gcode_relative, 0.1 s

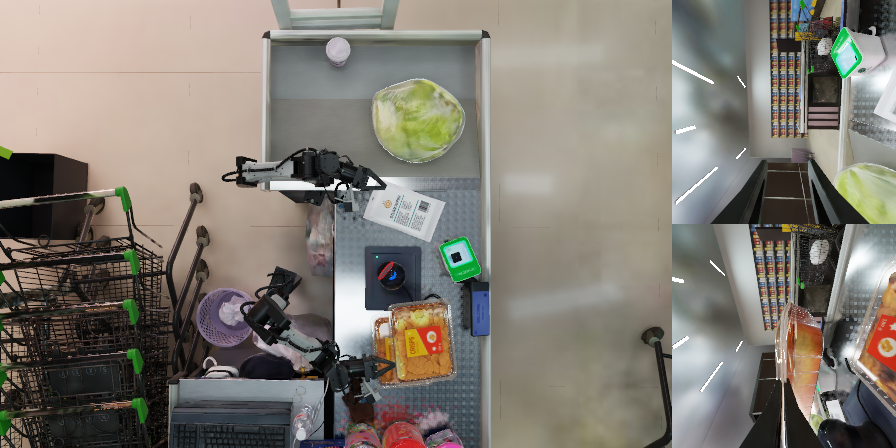R 432 -269 242, 91 42 -5, -6 1 -100, 3. L 211 245 289, 100 -1 2, 2 1 -100, 42. Camera 159 61 1976, -3 2 -100, 94 35 -2

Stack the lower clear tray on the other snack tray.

T1 G91 G1 X-2.2 Y-15.9 Z-19.9 A0.1 B0.7 C-0.7 S0.0
T2 G91 G1 X0.0 Y0.0 Z0.0 A0.0 B0.0 C0.0 S42.5
